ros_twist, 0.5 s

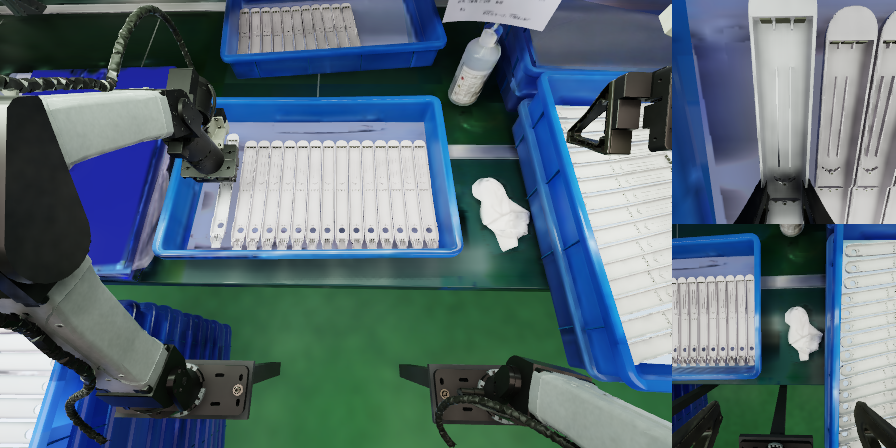R 270 -291 331, 45 2 -89, -1 -100 -3, 93. L 396 248 37, 18 -1 -98, 1 -100 1, 25. Camera 55 3 588, 39 1 -92, 2 -100 -1

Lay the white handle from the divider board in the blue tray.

right_twist: {linear: {x: 0.000, y: 0.000, z: 0.000}, angular: {x: 0.00, y: 0.00, z: 0.00}}
right_gripper: {position: 0.093}
left_twist: {linear: {x: 0.000, y: 0.000, z: -0.003}, angular: {x: 0.00, y: 0.00, z: 0.00}}
left_gripper: {position: 0.014}
